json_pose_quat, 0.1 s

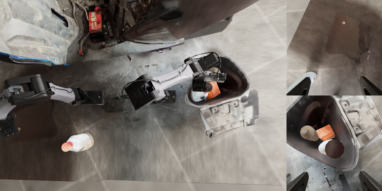R 68 -447 422, -14 -44 -89, -99 13 9, 86. L -164 560 442, -19 40 -90, 91 42 0, 84. Camera -122 -204 1362, 13 7 -99, 1 -100 -7
{"right": {"position": [0.068, -0.447, 0.422], "rotation": [0.206, 0.647, -0.724, 0.122], "gripper": 0.086}, "left": {"position": [-0.164, 0.560, 0.442], "rotation": [0.191, -0.523, -0.822, -0.123], "gripper": 0.084}}

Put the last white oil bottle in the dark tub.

{"right": {"position": [0.068, -0.385, 0.427], "rotation": [0.220, 0.776, -0.591, -0.007], "gripper": 0.085}, "left": {"rotation": [0.192, -0.522, -0.822, -0.123], "gripper": 0.085}}
